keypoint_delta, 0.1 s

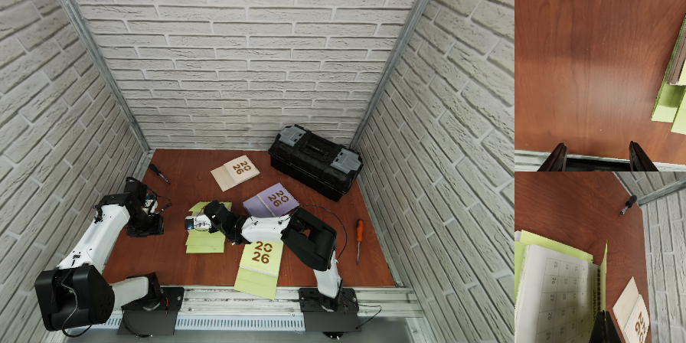R -193 767 419, -59 53 62, -1 -77 64, 2. L -379 761 328, -1 100 8, 99 0 13, 53. Camera 876, 1 77 63, 100 -1 0

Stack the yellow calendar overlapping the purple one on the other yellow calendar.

R495505500488495490488503485 L500500500504500501496500499
